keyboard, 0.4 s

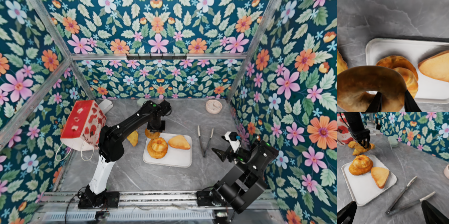R 260 670 335, -68 35 65, 70 1 72, 92. L -71 757 460, -1 100 8, 100 2 -5, 30. Camera 884, 0 77 63, 100 0 0

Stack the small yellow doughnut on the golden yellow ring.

L> d26 f7 s39 e7 x4
